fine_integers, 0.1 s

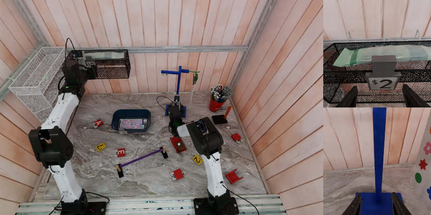R 558 -163 117, 98 -15 -17, -15 -99 0, 43. L 620 316 370, 99 0 -15, 0 -100 0, 66. Camera -114 -51 893, 64 -2 -77, -3 -100 0
55759,-16286,11677,23212,-1805,19658,4309,62026,31569,37005,23851,62,20406,6571

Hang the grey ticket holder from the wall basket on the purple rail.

55759,-16286,11676,23212,-1805,19657,4342,63121,31346,36198,24030,68,20149,6590
